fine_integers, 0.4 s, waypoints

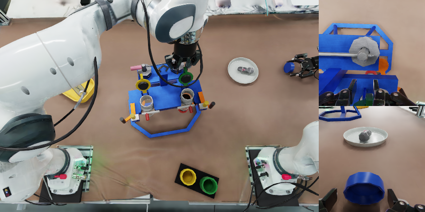R 536 -739 21, 1 86 -50, 100 -1 0, 84. L 344 -48 342, -10 -1 -99, 19 -98 -1, 30. Camera -14 30 934, 33 2 -94, 0 -100 -2
53624,-73912,2096,-15996,-15754,-9195,8436,34449,-4845,34205,-31201,-2997,1590,2981

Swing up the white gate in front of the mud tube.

53519,-73768,3274,-15790,-15724,-9347,8480,34171,-5663,34954,-31356,-2753,1918,2984
